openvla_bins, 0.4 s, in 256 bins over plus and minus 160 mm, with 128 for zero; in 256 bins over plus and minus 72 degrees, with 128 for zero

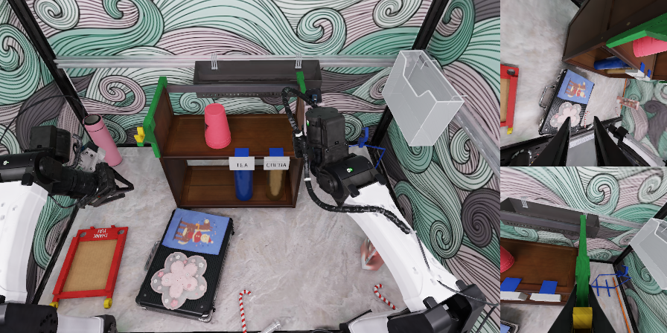R 150 -94 704, 5 -49 87, 98 -13 -13, 13. L -306 57 705, 46 19 86, 80 -52 -31, 32. Camera 880, -1 -65 -76

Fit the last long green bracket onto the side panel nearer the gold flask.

126 131 130 128 119 133 0 128 128 128 128 128 128 83
